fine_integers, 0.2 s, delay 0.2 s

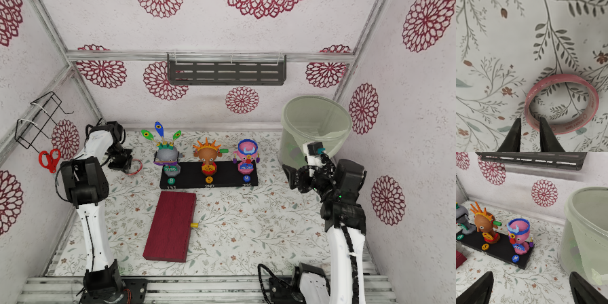R 297 -283 310, 87 37 -32, 40 -92 0, 81. L 471 385 39, 3 0 -100, 99 -14 3, 19. Camera -134 -58 887, 64 -1 -77, -1 -100 1
29735,-28332,31006,-23329,-4851,-16685,8067,47121,38477,3896,23510,20519,425,1865

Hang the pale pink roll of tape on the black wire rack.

29732,-28325,30994,-23326,-4852,-16682,8048,46698,38548,1749,23848,20431,54,1818
